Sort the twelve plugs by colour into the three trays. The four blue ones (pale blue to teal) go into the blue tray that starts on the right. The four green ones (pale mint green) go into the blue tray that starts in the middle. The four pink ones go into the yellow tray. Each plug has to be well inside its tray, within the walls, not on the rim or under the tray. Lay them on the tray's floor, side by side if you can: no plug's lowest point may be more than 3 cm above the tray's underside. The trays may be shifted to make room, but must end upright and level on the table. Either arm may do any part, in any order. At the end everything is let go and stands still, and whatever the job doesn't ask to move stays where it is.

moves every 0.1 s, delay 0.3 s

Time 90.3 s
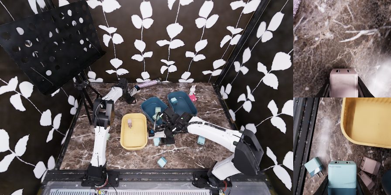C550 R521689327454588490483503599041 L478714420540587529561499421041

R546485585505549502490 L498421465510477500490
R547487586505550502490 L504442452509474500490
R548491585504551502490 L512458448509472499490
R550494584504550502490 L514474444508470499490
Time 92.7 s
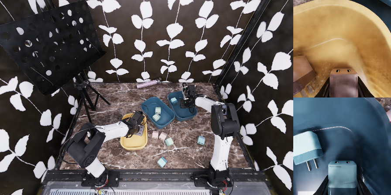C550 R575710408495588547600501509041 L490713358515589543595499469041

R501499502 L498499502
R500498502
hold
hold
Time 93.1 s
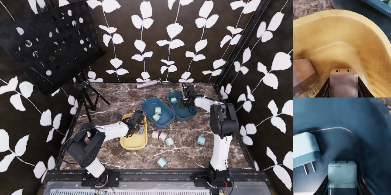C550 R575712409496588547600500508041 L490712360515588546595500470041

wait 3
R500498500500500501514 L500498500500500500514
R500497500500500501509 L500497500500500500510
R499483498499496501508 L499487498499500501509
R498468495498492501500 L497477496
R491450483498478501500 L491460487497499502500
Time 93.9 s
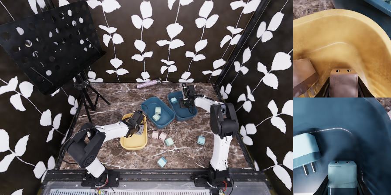C550 R575712409497588548600499508041 L489712360514588546596500471041

R485437470498465502500 L487446481497499503500
R477440446500452502500 L483441475498499502500
R472448432501444503500 L478445470498499502500
R469468418501439503500 L482462473499500502500
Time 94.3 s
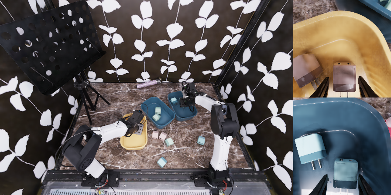C550 R573706408493589545598499518050 L488706358513589545596501471051

R467487412499436502500 L489474481500501501500
R468498411498435502500 L495487489
R469499413498436503500 L498492495
R470498414499436504500 L500493498
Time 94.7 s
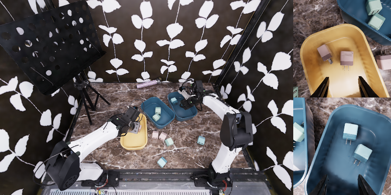C550 R567690392471588538578499562050 L483690352514587547596500472051

R470498413500437505500 L501492499
R470500411500439505500 L502491500
R470502410499442505500 L502491500
R470505420500451505500 L502492501
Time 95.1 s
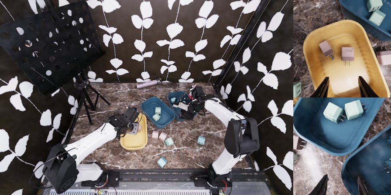C550 R559691370456589514531500595050 L482689350513588546596501472051

R471508432501461505500 L501494501
R481515450498476504500 L500497500
R490521464495487502500
R497514479496495502500
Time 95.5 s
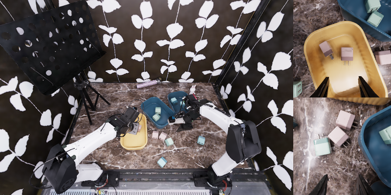C550 R549694349454588490477498597050 L482688350513588546596501471051

R499507486496497503500
R500502489496498503500
R500501488496498502500
R501501486495498502500
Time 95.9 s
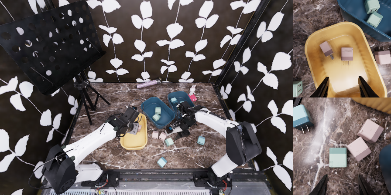C550 R546700340457589484463499593050 L482687350513588547596501471051

R501501486495498502500
R501500487495499502500
R500499490496499502500
R500498493497500501500
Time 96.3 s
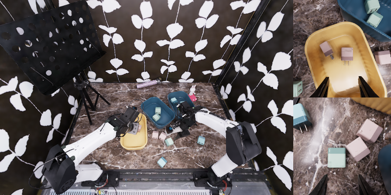C550 R546700340456588484462498592050 L482687350513588547596501471051

R501498495
R501498497
R501498499
R500498501
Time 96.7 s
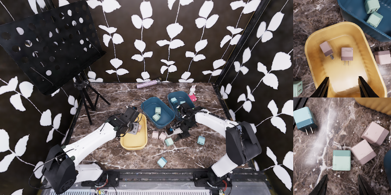C550 R545701338455587480461501592050 L482687350513588547596501471051

R500498501
R500498501
R500498501
hold
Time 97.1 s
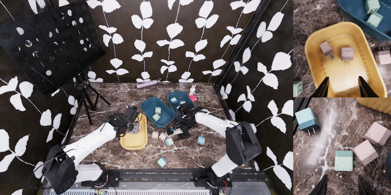C550 R546701337455587479461502592050 L482687350513588547596501471051

hold
hold
R498506502 L488504499499492500500
R496511504501502500500 L474508497499483501500
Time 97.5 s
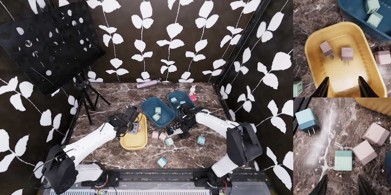C550 R546700337455587480461501592050 L482687350513587547596501471051

R493520505 L456510493499466501500
R491527505502503501500 L441514488498452502500
R491529504 L440515488497445503506
R492528503501501500500 L443514488498442503506
R493523502500500500500 L447514487498443503508
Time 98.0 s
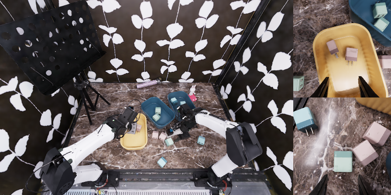C550 R545701337454587481462500592050 L479686350510586550598499482051

R493519500499499500500 L449513487498443503505
R496514500 L451510488499444502506
R496510500 L453508487499445502500
R497508501 L452509487499446503500
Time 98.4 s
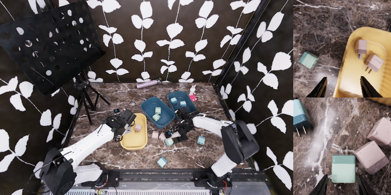C550 R544709336454587481462500593050 L464689347482587546592499539059

R497507501 L451511486498447503500
R498507500 L453518486497453503500
R498507500 L455524484496458503500
R498506499 L466525486495473503500
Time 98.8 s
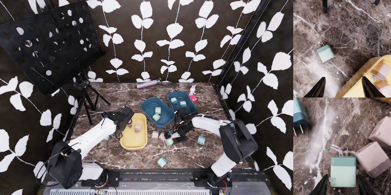C550 R543710336454587481462500592050 L452691346463587532559496580064

R498503499 L476524487494485503500
R499501500 L486519488494494503500
L491514489494497503500
L493511489494498503500
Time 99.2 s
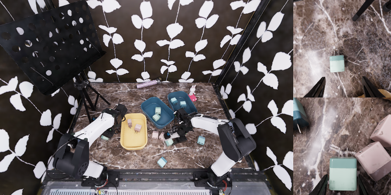C550 R543712336455587480462501592050 L441696346454587516525495597064

L492510487493498503500
L492510486492498503500
L492510486492498503500
L492509487493498503500
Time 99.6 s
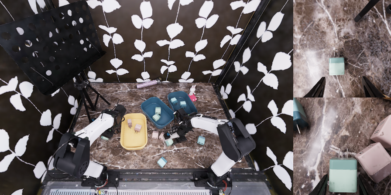C550 R543712336454587480462501592050 L440697346454587516523493597064

L494505489494499502500
L496501493496499502500
L498500497
hold
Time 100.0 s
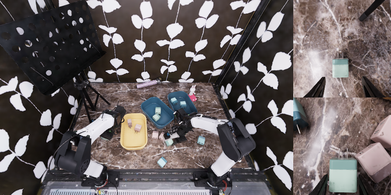C550 R543712336454587480462501592050 L439700345453587513521497598064

hold
L500498502
L500498502
L500498502
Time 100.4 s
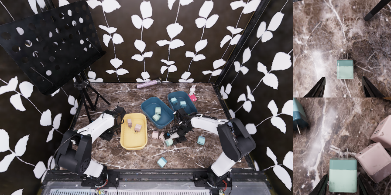C550 R543712336454587480462501592050 L438700342452587508520502598064

L501498502
L501498502
L501498502
L501498502
L501499502
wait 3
R500499500500500500460
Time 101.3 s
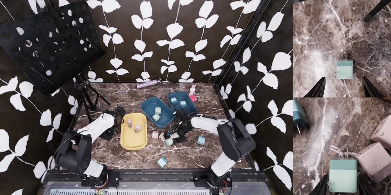C550 R543712336454587480462501592050 L438700343451587509520501598064

R500498500500500499460
R501498499500500499460
R501497500500500499460
R505484500500499499460
R509470500
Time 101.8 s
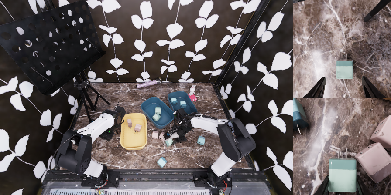C550 R543712336454587480462502592040 L438700343451587509520501598064

R515449498499499499490
R521433495498499499490
R514436506498504499490
R505448516497510498490
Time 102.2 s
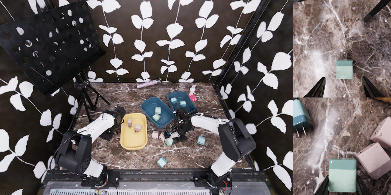C550 R543708336455587478462504592040 L438700343451587509520501598064

R485465537498516498490
R470475557499521498490
R460485570500526498490
R456491573500529498490
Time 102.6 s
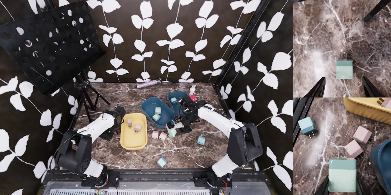C550 R545689343453587483467501594040 L438700343451587509520501598064

R457495573501531498490
R457498576502533498490
R456505578503533499490
R454510579504532500490
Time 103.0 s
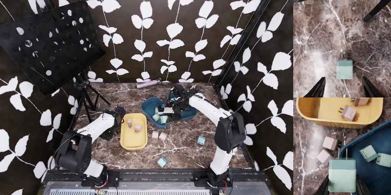C550 R532684363450587492489502599041 L438700343451587509520501598064

R458525571506528501490
R463536564507525502490
R478546542505519500490
R487549529505515500490
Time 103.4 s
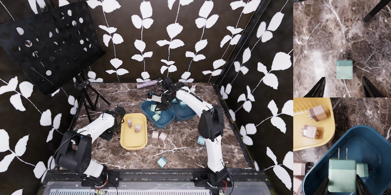C550 R517687386451587506517503599041 L438700343451587509520501598064

R494538517505509500490
R498530510505506499490
R497520509505503500490
R498515508504502500490
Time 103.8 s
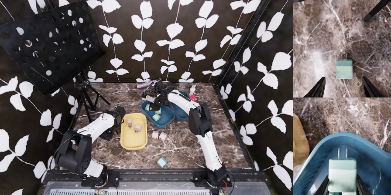C550 R511704394454588512533504594041 L438700343451587509520501598064

R497510508504501500490
R498508507504501500490
R498506506504501500490
R498505506504501500490
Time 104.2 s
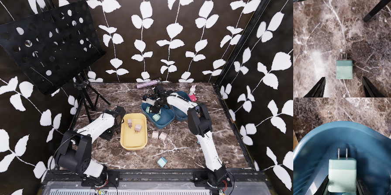C550 R511710394455588513535504594041 L438700343451587509520501598064

R498504506504501500490
R498503506504501500490
R499502505503501499490
R499501504
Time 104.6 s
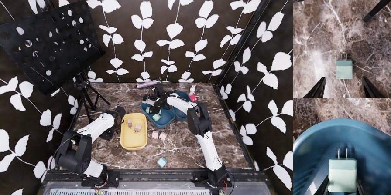C550 R511711394454588513535504594041 L438700343451587509520501598064

R499500503
R500500502
hold
hold
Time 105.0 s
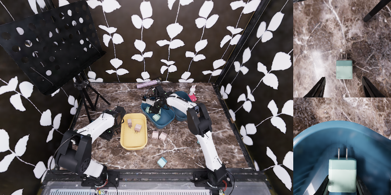C550 R511711395454588515536502593041 L438700343451587509520501598064

hold
hold
hold
hold
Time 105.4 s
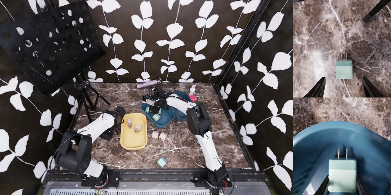C550 R511712396455588516536501593041 L438700343451587509520501598064

R500498500500500500514 L500509503501501500500
R500497500500500500510 L500517506501502499500
R501487498499500500509 L498528507501503500500
R502476496498499500500 L495535504501502500500
R504462489497494499500 L493533500500501501500
R507451482497488500500 L492528498499501501500
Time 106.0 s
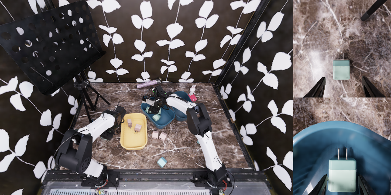C550 R511711396455588516536501593051 L439702345452587511521499598064

R508449469497483500500 L493519497
R508450456498479501500 L494513495498500501500
R510452442500475502500 L495509494498500501460
R511453434502472504500 L495508493497500502460
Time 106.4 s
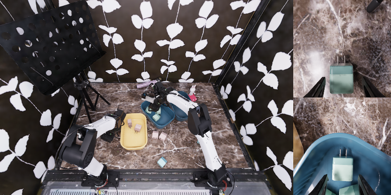C550 R510703395455588514532501595050 L437711344452587510522501598064

R513464425502469504500 L495507493497500502460
R513475422501468504500 L496507492497500501461
R515486421500467504500 L500487491497500501461
R517490422500466504500 L504467489497501500461
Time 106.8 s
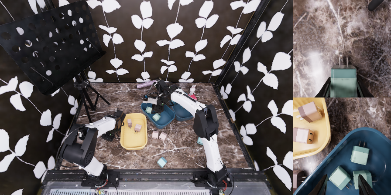C550 R514692382454589504512502599050 L437713345451587511522500597041

R517492423500466504505 L513444488495514501490
R517493423501467504505 L521428489494526502490
R517495422500468505500 L539431495494539502490
R518497423500469504500 L551440501493546502490
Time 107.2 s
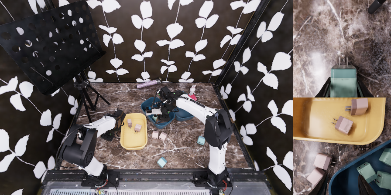C550 R519690363454588492487502599050 L436711344450586509522503597041

R517499425499471504500 L565458512495552502490
R517501426499473504500 L574469521497556500490
R515504430499477505500 L577480523498558500490
R512505434500480505500 L580486526499559500490
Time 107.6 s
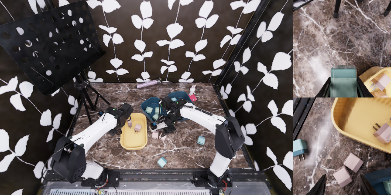C550 R524691339459588478455501589055 L453686348460587530558499581041

R508507446500485505500 L580489525500560499490
R505509455500490505500 L581489525501561498490
R505514470498494503500 L581490524502562497490
R506518479497496501500 L582491523502563497490
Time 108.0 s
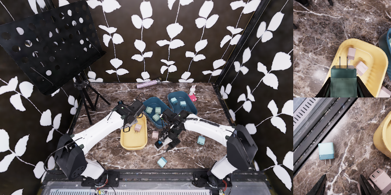C550 R528694320464588469437501578055 L472679354478587544590501544041

R504512488497498500500 L582494522502563496490
R503507490497499500500 L581496522503563495490
R503503491497499500500 L581500521503563495490
R505502490497499500500 L581502521503562494490
